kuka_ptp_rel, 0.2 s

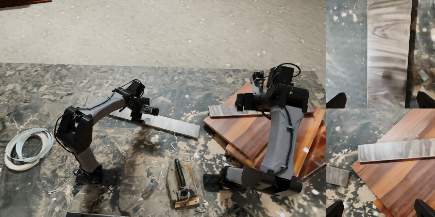R joints -13 76 99 -85 -5 -12, 271 -360 300, 46 -1 -89, 0 -100 1, 92. L joints -28 102 74 -44 16 73, 325 95 80, 13 -37 -92, -96 20 -21, 92. Camera -116 -23 897, 51 2 -86, 4 -100 0

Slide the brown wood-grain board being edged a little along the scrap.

L: PTP_REL {A1 0.07, A2 0.38, A3 -1.01, A4 1.52, A5 0.23, A6 0.17}
